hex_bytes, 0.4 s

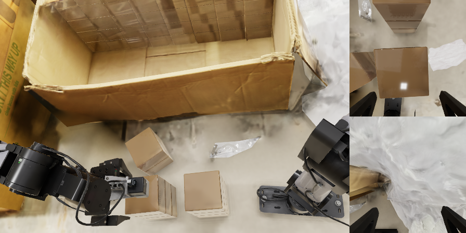R 304 534 359, 5 88 47, 99 0 -10, 92. L -284 642 105, 32 95 -2, 0 -3 -100, 92. Camera 853, -23 88 41, 97 25 0

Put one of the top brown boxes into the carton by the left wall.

8008008008008008000008027FD8007F57FF805000
